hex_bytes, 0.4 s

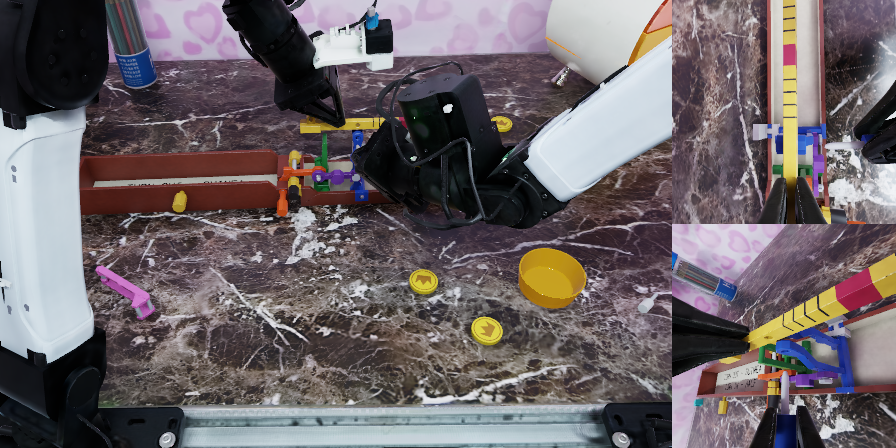R 26 439 535, -50 44 74, 68 74 2, 12. L -9 414 594, 48 87 9, 3 9 -100, 8. Camera 540, -2 72 70, 100 2 0

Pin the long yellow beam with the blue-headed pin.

800800800800800800F027DD8038318317FD803FAC
